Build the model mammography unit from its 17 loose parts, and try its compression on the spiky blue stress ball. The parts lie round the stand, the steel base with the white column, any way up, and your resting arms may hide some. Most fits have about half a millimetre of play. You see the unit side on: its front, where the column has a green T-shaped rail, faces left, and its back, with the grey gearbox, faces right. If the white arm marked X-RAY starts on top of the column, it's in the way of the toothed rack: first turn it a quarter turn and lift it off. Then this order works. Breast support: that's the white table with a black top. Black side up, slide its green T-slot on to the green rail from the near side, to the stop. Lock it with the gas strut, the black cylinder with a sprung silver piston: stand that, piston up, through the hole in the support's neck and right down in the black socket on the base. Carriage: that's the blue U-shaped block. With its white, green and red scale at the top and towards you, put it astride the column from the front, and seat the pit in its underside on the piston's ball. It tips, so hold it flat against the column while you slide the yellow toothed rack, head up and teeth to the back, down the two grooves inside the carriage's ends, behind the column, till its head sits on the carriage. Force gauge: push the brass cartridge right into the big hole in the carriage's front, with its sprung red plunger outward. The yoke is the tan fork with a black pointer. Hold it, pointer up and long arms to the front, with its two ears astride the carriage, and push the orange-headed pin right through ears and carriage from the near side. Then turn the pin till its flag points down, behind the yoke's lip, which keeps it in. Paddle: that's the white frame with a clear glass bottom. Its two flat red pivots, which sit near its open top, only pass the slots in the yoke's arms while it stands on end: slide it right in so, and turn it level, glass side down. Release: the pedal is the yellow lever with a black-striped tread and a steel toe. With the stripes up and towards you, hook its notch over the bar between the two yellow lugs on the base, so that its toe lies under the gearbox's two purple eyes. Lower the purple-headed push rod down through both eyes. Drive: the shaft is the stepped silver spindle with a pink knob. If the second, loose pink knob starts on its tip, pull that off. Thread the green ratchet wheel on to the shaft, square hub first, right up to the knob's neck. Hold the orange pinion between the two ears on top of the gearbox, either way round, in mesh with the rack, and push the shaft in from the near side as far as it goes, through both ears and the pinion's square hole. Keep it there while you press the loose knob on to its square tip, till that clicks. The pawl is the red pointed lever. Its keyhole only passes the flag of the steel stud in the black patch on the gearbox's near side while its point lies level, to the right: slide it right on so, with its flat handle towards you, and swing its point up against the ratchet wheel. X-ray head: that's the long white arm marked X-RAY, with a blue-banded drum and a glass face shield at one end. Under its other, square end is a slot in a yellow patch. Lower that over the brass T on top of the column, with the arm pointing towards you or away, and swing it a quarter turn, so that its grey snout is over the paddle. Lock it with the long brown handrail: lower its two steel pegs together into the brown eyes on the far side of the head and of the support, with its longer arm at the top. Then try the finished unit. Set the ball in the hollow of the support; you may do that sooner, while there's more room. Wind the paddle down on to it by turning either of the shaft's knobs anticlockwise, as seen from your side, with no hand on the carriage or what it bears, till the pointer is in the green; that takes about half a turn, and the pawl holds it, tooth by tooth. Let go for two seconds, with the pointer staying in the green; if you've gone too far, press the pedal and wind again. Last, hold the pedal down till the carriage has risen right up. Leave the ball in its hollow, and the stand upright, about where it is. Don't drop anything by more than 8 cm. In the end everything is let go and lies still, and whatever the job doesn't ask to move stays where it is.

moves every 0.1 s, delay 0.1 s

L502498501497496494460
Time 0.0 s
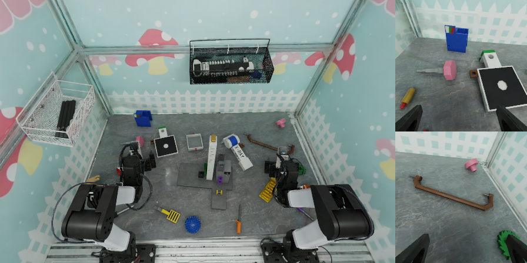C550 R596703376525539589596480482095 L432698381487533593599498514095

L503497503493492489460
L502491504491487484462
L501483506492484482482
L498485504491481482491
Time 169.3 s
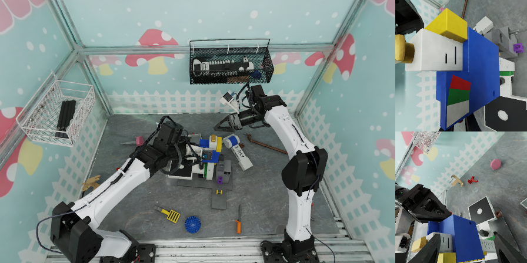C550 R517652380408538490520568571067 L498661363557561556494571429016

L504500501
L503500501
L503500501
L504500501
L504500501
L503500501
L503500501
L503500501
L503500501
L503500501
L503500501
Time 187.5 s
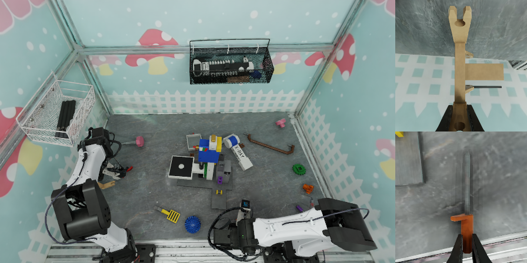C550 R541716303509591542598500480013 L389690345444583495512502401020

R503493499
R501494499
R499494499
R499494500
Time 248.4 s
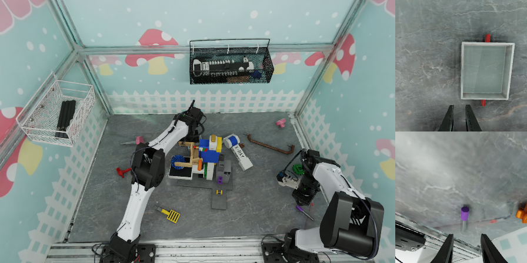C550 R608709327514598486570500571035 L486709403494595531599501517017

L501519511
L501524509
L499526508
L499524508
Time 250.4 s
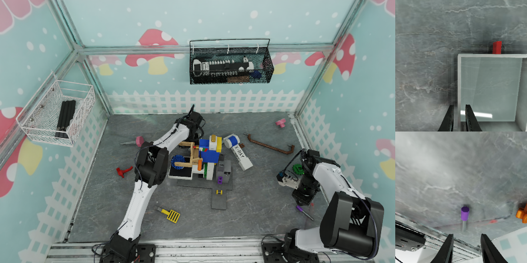C550 R608709327514598486570500571035 L486720407494595531599501516017

L501496501
L501496501
L501496501
L500496501
L500496501
L501496500
L501496500
L500496500500499500483
L500497500500499500483
L501496500
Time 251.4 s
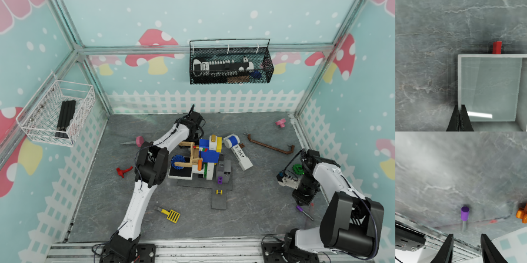C550 R608709327514598486570500571035 L486720407494595531599501516004

L500497500
L500497501
L501498501
L501491501
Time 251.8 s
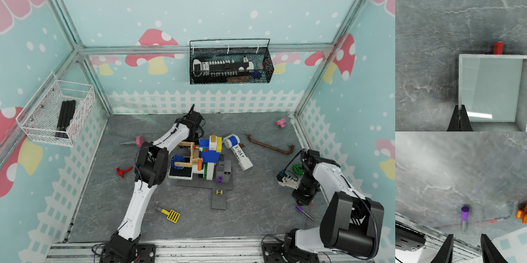C550 R608709327514598486570500571035 L486719407494595531599501516003

L501485500500500499498
L500481499
L500480497
L499486496
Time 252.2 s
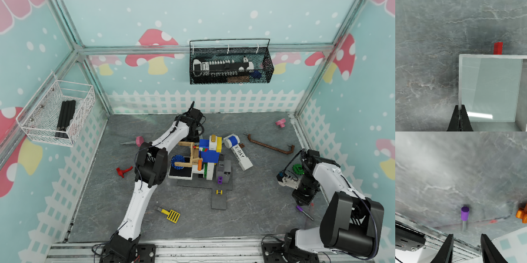C550 R608709327514598486570500571035 L487715408495595532599500516003

L499491496
L499497496
L500497497
L500497499
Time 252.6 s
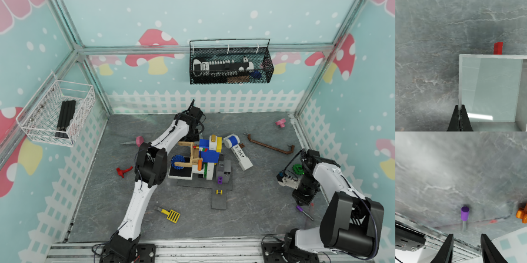C550 R608709327514598486570500571035 L486713408494595531599501516003

L501496499
L501496500
L501496500
L500496500
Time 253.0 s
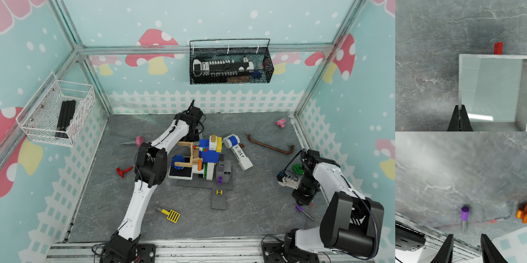C550 R608709327514598486570500571035 L486713407495595531599500516003

L500496500
L500496500
L500497500
hold
hold
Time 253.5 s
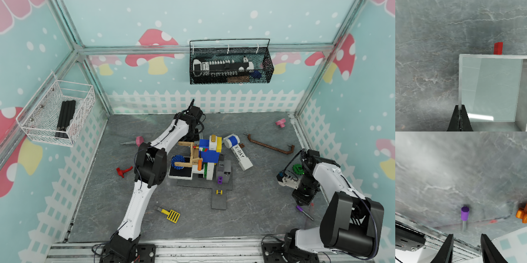C550 R608709327514598486570500571035 L487711407495595531599500516003

L500502500
L499503500
L500503500
L500503500
L500502500
L500502500
L500502500
L500499501500499497498
L500496503500499492498
L500493504500498488498
L499488506501497486498
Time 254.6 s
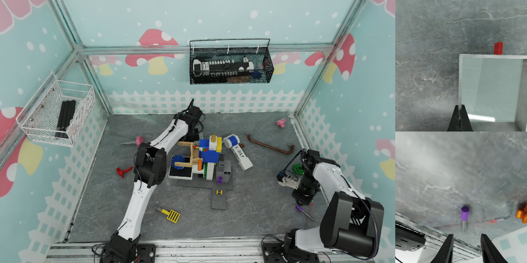C550 R608709327514598486571500571035 L487712407498595530599497516003

L499482508502496481498
L501479508502496477498
L500477505501497475498
L499475505501497473498
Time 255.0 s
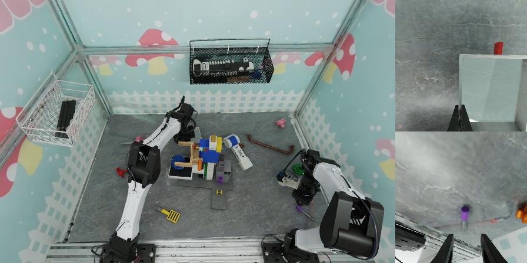C550 R608709327514598486571500571035 L484708408512595529596481521003

L499474502501498472498
L499473500501499471498
L500472499502499471498
L501471499503499471498
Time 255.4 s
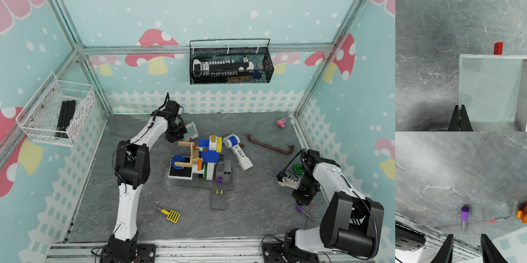C550 R608709327514598486571500571035 L479703407533590529587459527003

L502472498504500471498
L503473498505500470498
L501473495507501470498
L500472493508501470498
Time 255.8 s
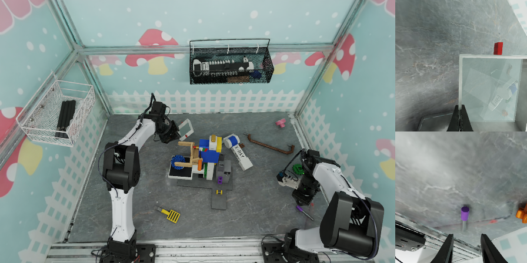C550 R608709327514598486571500571035 L476698405552579531573439532003

L497470488509502470498
L495466484511503470498
L493465478511504471498
L491465473512505473498
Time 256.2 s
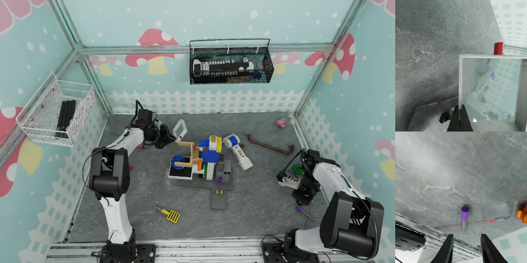C550 R608709327514598486570500571035 L471694398569563536554422533003

L494467477512506477498
L496471473513508478498
L496474469514509478498
L498479472512508481498
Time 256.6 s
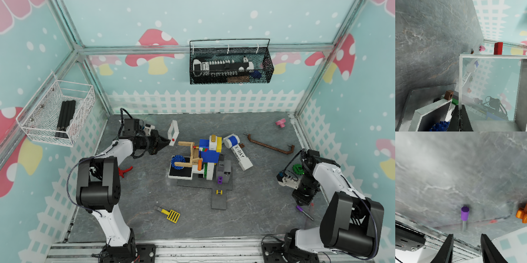C550 R608709327514598486570500571035 L467688389580545539536411527003

L499481469513509480498
L502481466516511479498
L503484472514510483498
L505485471514512485498
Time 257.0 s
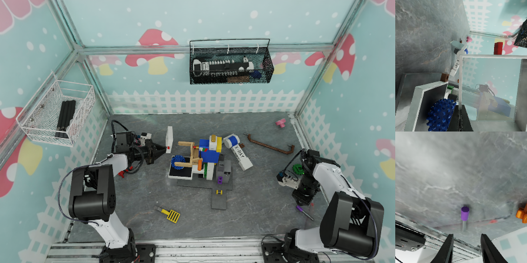C550 R608709327514598486570500571035 L465687378588528539521405522003

L507483472516512487498
L507487467515512488498
L506488471513511490498
L508486479513510493498
